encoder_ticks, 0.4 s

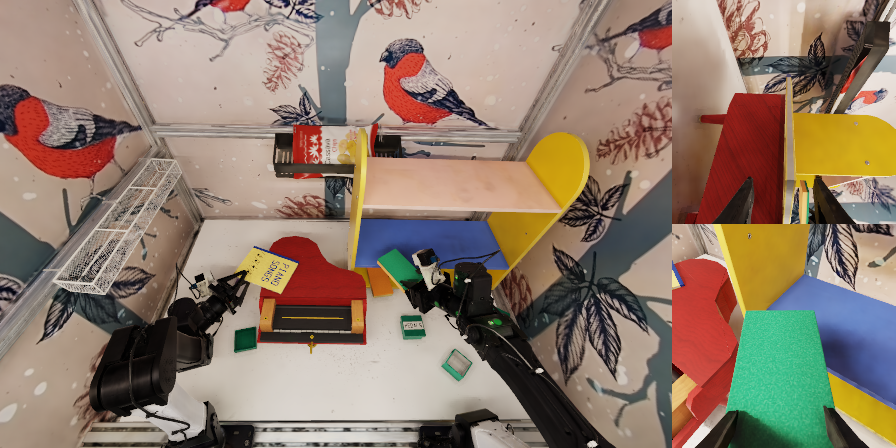R joints 10 62 47 -17 -20 -13, 329 -188 235, 72 48 -50, 56 -83 0, 55. L joints 16 97 19 79 49 -92, 370 275 161, 84 -54 -2, 3 1 100, 40. Camera -50 21 875, 67 -1 -75, 0 -100 2
2164,2750,2588,1849,1817,1901,55,2226,3154,2265,2945,2606,1004,40

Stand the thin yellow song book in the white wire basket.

2164,2750,2588,1849,1817,1901,14,2226,3158,2264,2957,2606,1002,0
